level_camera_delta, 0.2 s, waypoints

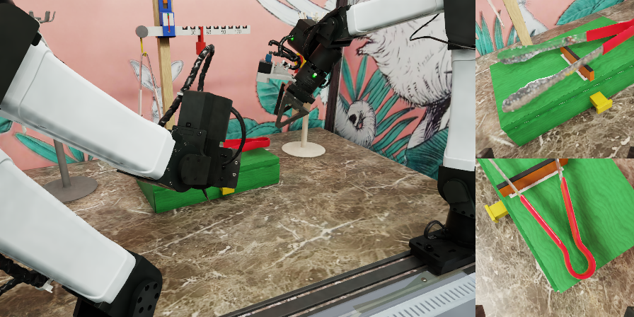R 100 227 809, -56 82 7, 8 -3 100, 92. L -73 254 597, -12 34 93, 98 20 6, 93. Camera 410, 0 38 92, 100 0 0

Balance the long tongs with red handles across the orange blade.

R500497502501501501501 L500500500500500500500
